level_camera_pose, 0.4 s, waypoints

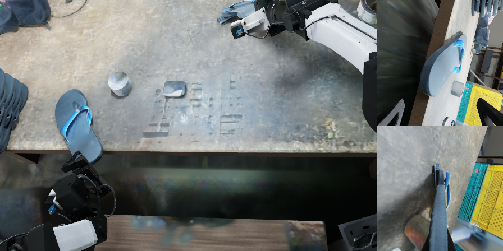R 49 701 629, -36 65 67, -27 -76 59, 11. L -452 811 269, -36 49 79, -22 -87 43, 93. Camera 1031, -18 90 41, 98 20 0
R512675407464565567473424559011 L387703317464549579478413543093

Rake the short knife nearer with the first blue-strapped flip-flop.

R523677382468576557467435569000 L391690318469558575494420559094
